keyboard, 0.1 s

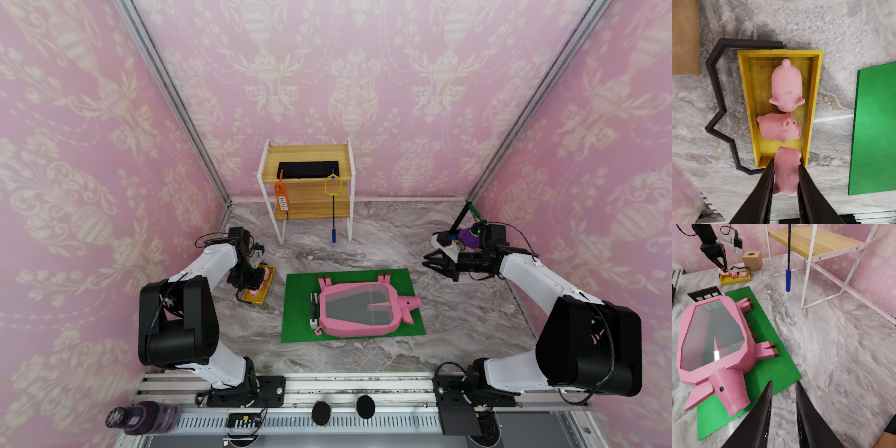R 290 643 376, -77 54 35, 43 2 90, 25. L -277 739 335, 0 100 4, 99 0 -17, 23. Camera 797, 0 77 63, 100 0 0

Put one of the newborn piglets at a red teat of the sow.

L> d14 r6 w1 x1
